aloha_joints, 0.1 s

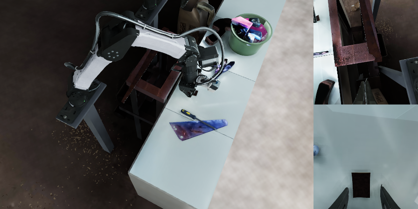R joints 36 128 97 -51 8 30, 387 -58 20, 20 -1 -98, 9 -100 3, 47. L joints 1 83 69 -86 34 104, 208 219 177, -12 -56 -82, -98 19 1, 0. Camera 479 -577 876, -20 41 -89, 89 45 1
[0.018, 1.445, 1.212, -1.498, 0.596, 1.822, 0.00, 0.623, 2.236, 1.700, -0.888, 0.137, 0.520, 0.51]

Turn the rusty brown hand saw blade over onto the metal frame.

[0.018, 1.445, 1.212, -1.498, 0.596, 1.822, 0.00, 0.620, 2.157, 1.778, -0.993, 0.135, 0.509, 0.52]
